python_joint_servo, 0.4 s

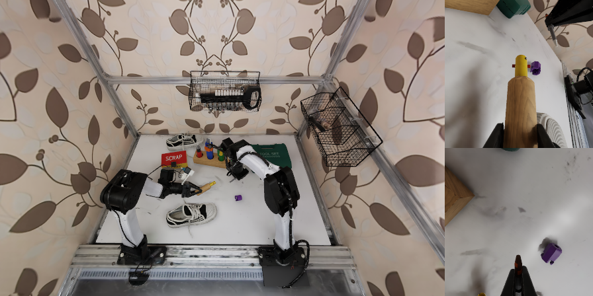R joints 30 115 97 -71 6 83, 343 -121 111, 7 -7 -100, -80 -61 -2, 6. L joints -13 111 37 25 66 -3, 294 79 55, 6 -95 -30, -64 -27 72, 30. Camera -123 -57 912, 63 1 -77, 1 -100 -1
right.servo_j([0.529, 2.007, 1.694, -1.234, 0.103, 1.452])
right.gripper.move(0.006)
left.servo_j([-0.231, 1.936, 0.653, 0.438, 1.148, -0.048])
left.gripper.move(0.030)

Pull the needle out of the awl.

right.servo_j([0.455, 1.851, 1.391, -1.088, 0.036, 1.165])
right.gripper.move(0.000)
left.gripper.move(0.000)
